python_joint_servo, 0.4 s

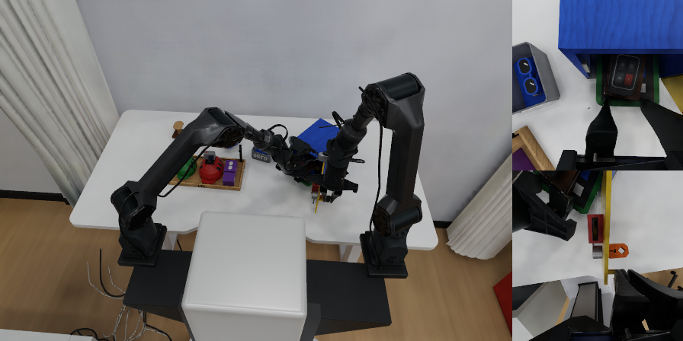R joints 27 108 -31 0 17 41, 201 -200 111, 1 1 -100, -21 -98 -1, 14. L joints -49 149 -95 18 15 -28, 353 -108 44, 34 -31 -89, -64 -76 2, 57. Camera -478 -11 983, 67 3 -74, 5 -100 0
right.servo_j([0.463, 1.877, -0.549, -0.006, 0.294, 0.708])
right.gripper.move(0.014)
left.servo_j([-0.856, 2.603, -1.662, 0.320, 0.265, -0.484])
left.gripper.move(0.057)

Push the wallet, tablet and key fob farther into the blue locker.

right.gripper.move(0.007)
left.servo_j([-0.844, 2.686, -1.809, 0.282, 0.333, -0.428])
left.gripper.move(0.058)
